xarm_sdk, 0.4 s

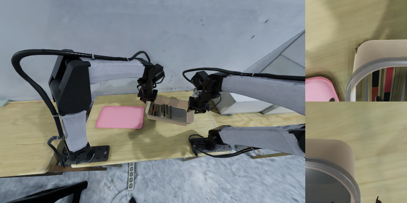R 174 -252 60, 3 7 -100, -28 -96 -8, 37. L 254 -4 64, 0 -6 -100, -29 -96 5, 37. Camera -82 0 531, 59 -5 -81, -7 -100 0
right.set_servo_cartesian([174.1, -252.0, 60.5, -175.4, -0.7, -16.1])
right.set_gripper_position(345)
left.set_servo_cartesian([253.8, -4.4, 64.5, 176.9, -1.1, -16.6])
left.set_gripper_position(343)

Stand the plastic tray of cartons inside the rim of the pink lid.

right.set_servo_cartesian([172.9, -252.1, 57.1, -175.6, 0.6, -16.1])
right.set_gripper_position(338)
left.set_servo_cartesian([247.9, 0.0, 55.6, 175.8, 0.8, -16.6])
left.set_gripper_position(342)
